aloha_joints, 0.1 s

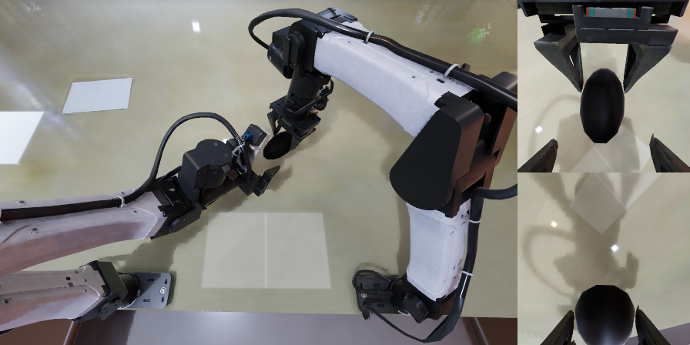R joints 32 131 121 -83 -11 78, 349 -53 102, -15 15 -98, -72 -69 1, 55. L joints -47 91 34 30 -1 -1, 291 3 107, 63 -63 -45, -71 -70 0, 83. Camera 54 3 555, 40 2 -91, 2 -100 -1
[-0.823, 1.586, 0.588, 0.517, -0.023, -0.011, 0.91, 0.555, 2.279, 2.104, -1.454, -0.196, 1.359, 0.60]

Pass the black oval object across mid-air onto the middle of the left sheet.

[-0.820, 1.674, 0.657, 0.552, -0.023, -0.012, 0.92, 0.555, 2.279, 2.104, -1.454, -0.196, 1.359, 0.47]
